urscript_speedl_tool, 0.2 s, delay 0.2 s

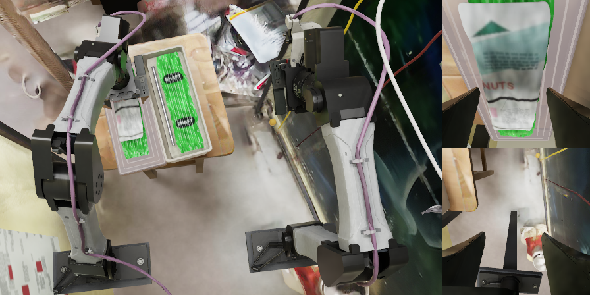R 191 789 265, -9 89 45, 98 0 19, 66. L -184 985 315, -3 99 12, 98 1 21, 76. Camera 1028, 5 98 20, 100 -5 0

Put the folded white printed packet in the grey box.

speedl(in_tool([0.000, 0.000, 0.000, 0.00, 0.00, 0.00]), a=5) # right
rq_move(62) # right
speedl(in_tool([-0.003, -0.001, 0.004, 0.01, 0.01, 0.01]), a=5) # left
rq_move(32) # left
